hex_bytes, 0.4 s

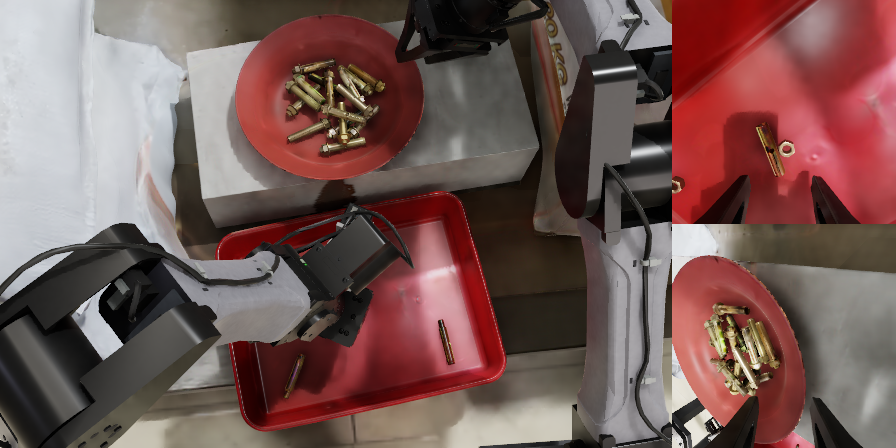R 86 735 479, -51 86 -2, 83 49 25, 38. L -16 872 217, 12 97 22, 91 -3 -41, 45. Camera 907, -1 94 34, 100 1 0

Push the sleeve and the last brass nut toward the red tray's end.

80080080080080080093C7FC8027FF800808800824
